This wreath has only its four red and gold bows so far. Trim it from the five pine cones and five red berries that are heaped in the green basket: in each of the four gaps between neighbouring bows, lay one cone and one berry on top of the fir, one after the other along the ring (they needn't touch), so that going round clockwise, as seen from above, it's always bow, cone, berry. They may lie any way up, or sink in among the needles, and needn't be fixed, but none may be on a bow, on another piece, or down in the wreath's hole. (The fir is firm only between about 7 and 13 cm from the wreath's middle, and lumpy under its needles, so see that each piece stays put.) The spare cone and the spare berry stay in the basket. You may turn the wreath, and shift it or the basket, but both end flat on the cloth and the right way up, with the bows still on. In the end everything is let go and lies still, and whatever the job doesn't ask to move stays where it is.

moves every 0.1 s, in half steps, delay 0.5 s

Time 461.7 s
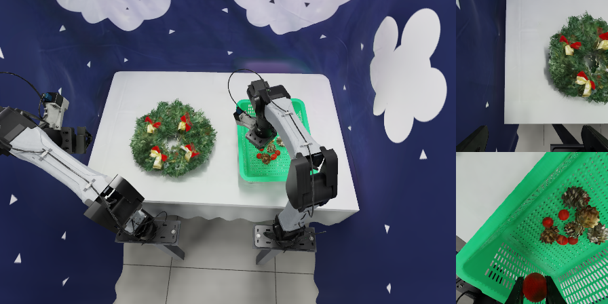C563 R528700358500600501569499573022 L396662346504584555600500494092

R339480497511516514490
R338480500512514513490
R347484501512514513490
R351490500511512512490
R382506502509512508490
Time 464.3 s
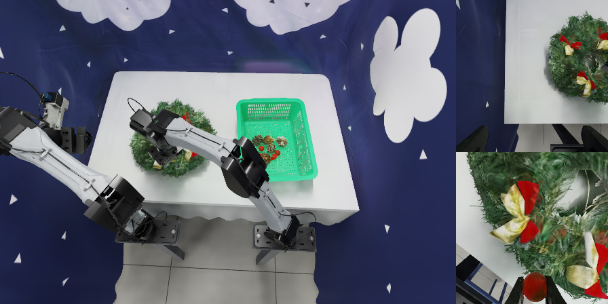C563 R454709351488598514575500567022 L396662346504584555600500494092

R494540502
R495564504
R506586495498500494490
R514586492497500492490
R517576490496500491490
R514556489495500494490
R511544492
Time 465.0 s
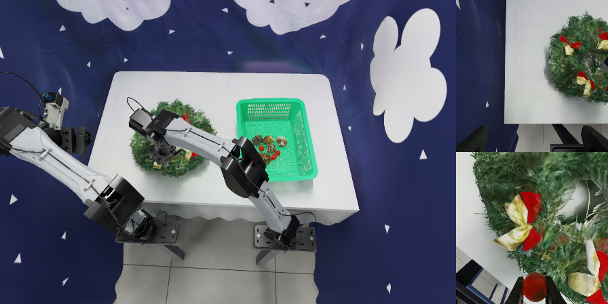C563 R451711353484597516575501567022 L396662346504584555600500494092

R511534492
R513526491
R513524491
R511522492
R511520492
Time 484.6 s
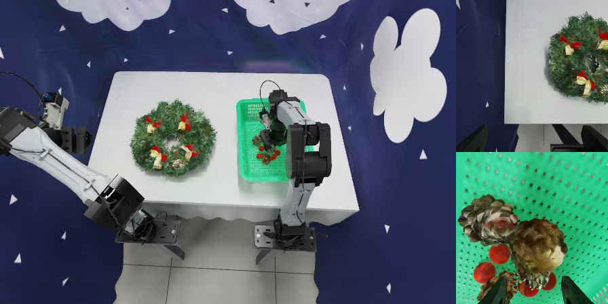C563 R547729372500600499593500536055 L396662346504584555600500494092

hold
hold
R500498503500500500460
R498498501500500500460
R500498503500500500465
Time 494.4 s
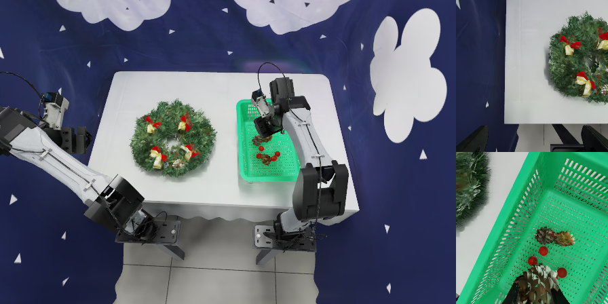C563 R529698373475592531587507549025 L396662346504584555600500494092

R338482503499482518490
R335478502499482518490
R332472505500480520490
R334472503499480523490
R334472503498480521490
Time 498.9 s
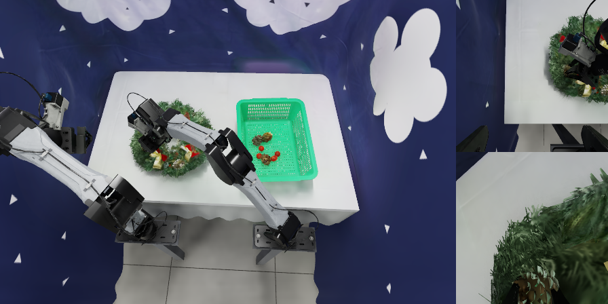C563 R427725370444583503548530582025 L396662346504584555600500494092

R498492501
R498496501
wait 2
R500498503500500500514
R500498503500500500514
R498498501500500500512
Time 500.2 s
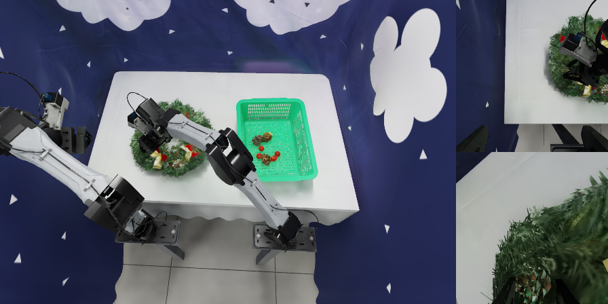C563 R427724369444583503548530582037 L396662346504584555600500494092

R498352507507500510500
R539372509504506502500
R574400513500514497500
R618456515495520486500
R649492527492528479500
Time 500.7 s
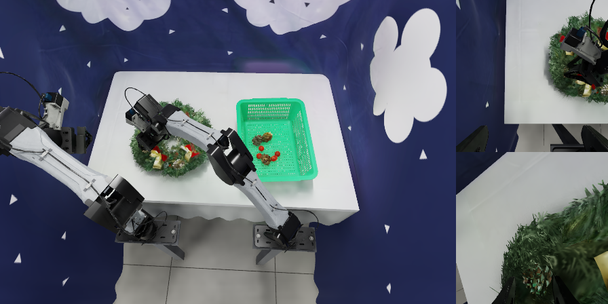C563 R426717370444583503548530583037 L396662346504584555600500494092

R669526527487532472500
R673544522486532468500
R671546516486532468500
R671542513486530468500
R673534512487530469500
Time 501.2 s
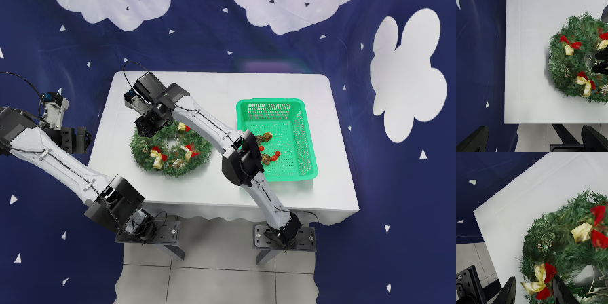C563 R437693369444583506552529580037 L396662346504584555600500494092

R674534511487528469500
R672530510487526469500
R669526510490524470500
R669524510491522472500
R669522507490522470500
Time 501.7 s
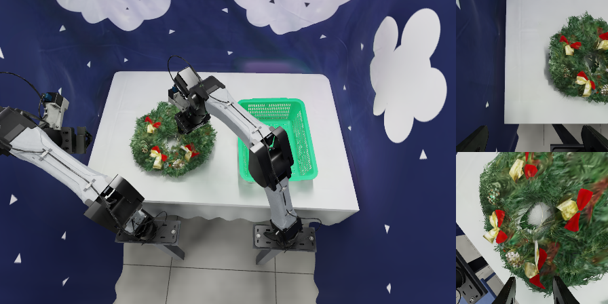C563 R471695371461592507572526564037 L396662346504584555600500494092

R668526505489522471500
R668534505487522469500
R647564501487520469500
R628590498485520469500
R587606493485514473500
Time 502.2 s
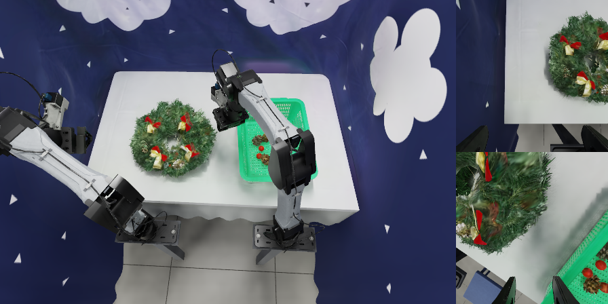C563 R504695373477597506587518545037 L396662346504584555600500494092

R558608492486512478500
R535596487487508482500
R527584485485508486500
R524564485486506488500
R519554486486504491500
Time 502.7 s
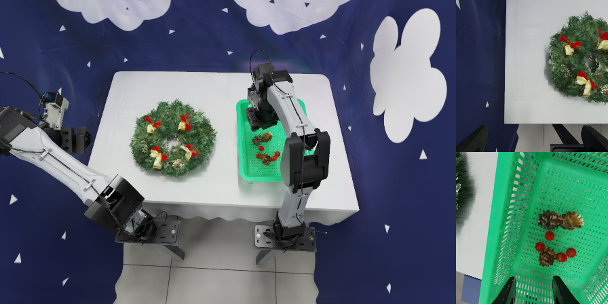C563 R531701375492600504596506528037 L396662346504584555600500494092

R518546487486504491500
R518544487487504492500
R516544488487504492500
R516544488487502492500
R514536489488502494500
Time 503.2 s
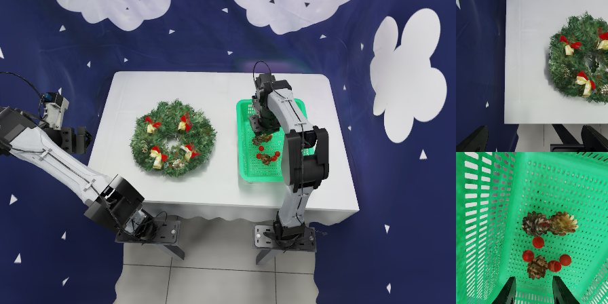C563 R535711375498600504597501525037 L396662346504584555600500494092

R511522492492502496500
R506508498
hold
hold
hold
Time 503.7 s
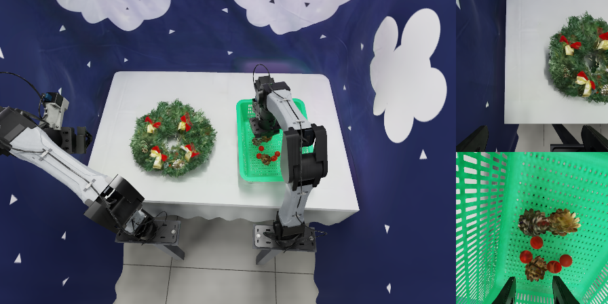C563 R536715373500600499597500524037 L396662346504584555600500494092

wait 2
R500520500
R500542500
R502564496
R501576492
R501564492
R500550493
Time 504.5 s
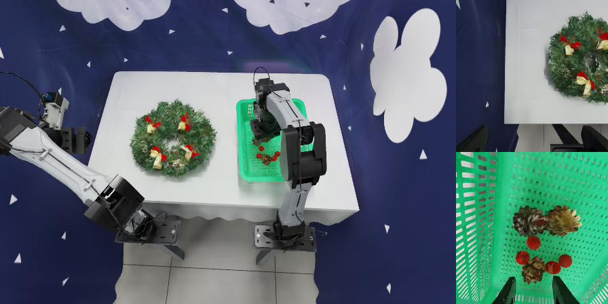C563 R537717374501600499597499523037 L396662346504584555600500494092

R500534497
R499526498
R500516497
R500506497
hold
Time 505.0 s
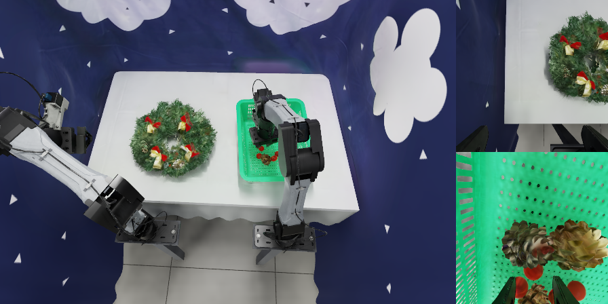C563 R537730373501600498597499523037 L396662346504584555600500494092

hold
hold
R498500501501500502462
R500500500501500502462
R499500498501500502480
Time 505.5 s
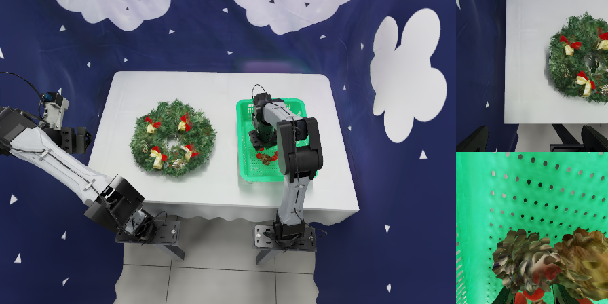C563 R537734373501600497597499523037 L396662346504584555600500494092

R499500498500500500480
R499500498500500500480
R498458514508498501490
R494418529514498502490
R495370531517498503490
R493332538524498505490
R482316533528498507490
R473320527526498508490
R431352521526496511490
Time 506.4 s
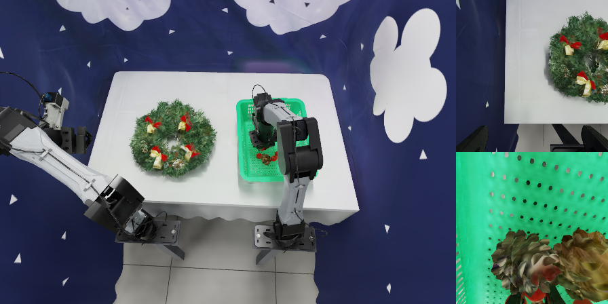C563 R537733372502600495597499523020 L396662346504584555600500494092

R390382516526494515490
R349424507526492518490
R334450501525494521490
R331466500524498522490
R331472500522500523490
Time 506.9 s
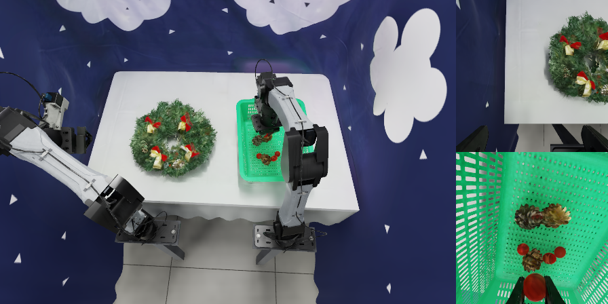C563 R536707375501600501597499523020 L396662346504584555600500494092

R332480502521500522490
R332490505520500520490
R334492503519500519490
R334486508521500519490
R335478512524502519490
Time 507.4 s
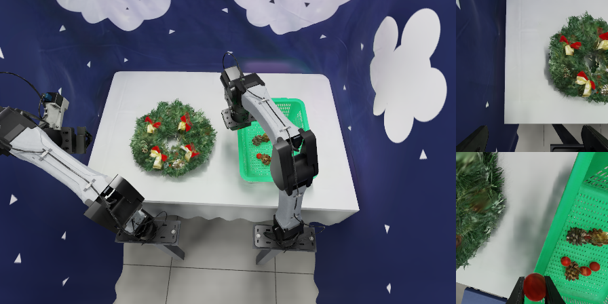C563 R508699375492599515595503531020 L396662346504584555600500494092

R335476512526502518490
R335476512526500518490
R337478511526500518490
R342482512526500518490
R347484511526500518490
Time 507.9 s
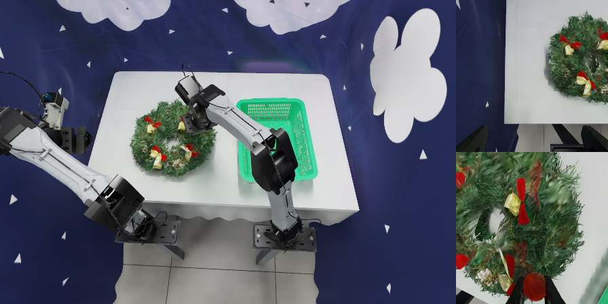C563 R473701375479594527592510537020 L396662346504584555600500494092

R374500508523500515490
R400514506519500513490
R441520504513502508490
R466516505509504506490
R482500503508502504490
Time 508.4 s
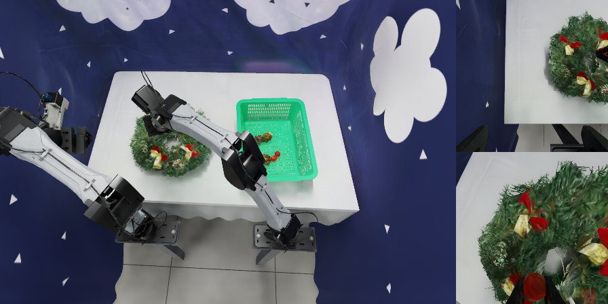C563 R437702377466585540589515543020 L396662346504584555600500494092

R490498497
R495500494
R492494493
R492492493
R492492493
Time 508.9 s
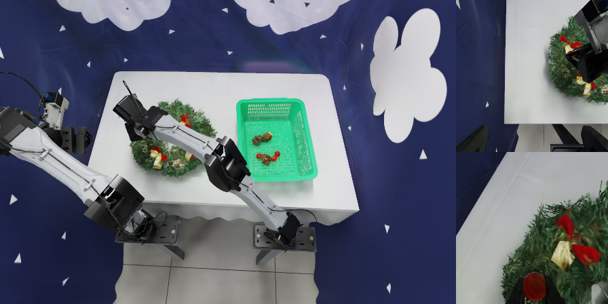C563 R425707379462580546588516545020 L396662346504584555600500494092

R492492493
R494492495
R496492498
R497492500
R498494501
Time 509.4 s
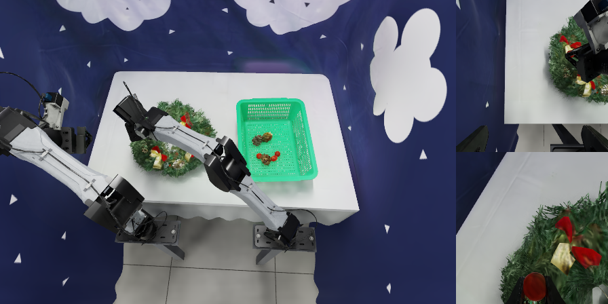C563 R425708379462580547588516544020 L396662346504584555600500494092

R498494501
R498494501
R498494501
R498494501
R498494501
R498494501
R498494501
R498494501
R500512500
R504530499
R514560495
R520574490495500494490
R517552493
R515534494
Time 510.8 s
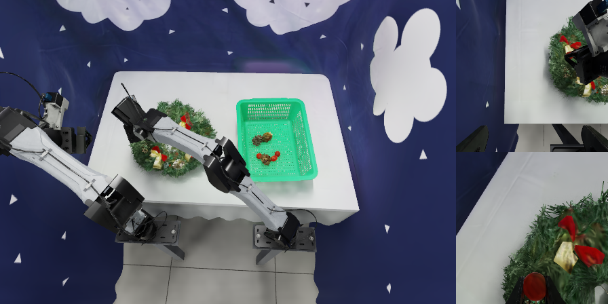C563 R423708378462579548588516545020 L396662346504584555600500494092

R515522494
R515516494
R514506495
R512498496
R512494496
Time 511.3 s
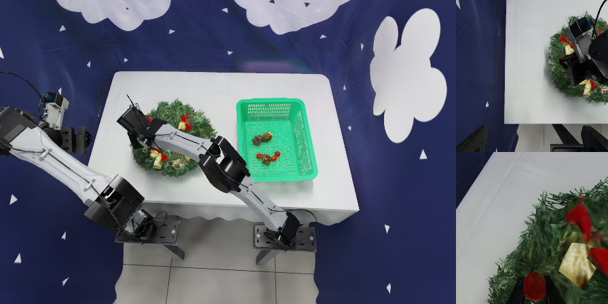C563 R423720379461579548588516545020 L396662346504584555600500494092

R512494496
R512496496
R509492498
R507490500
R504492499
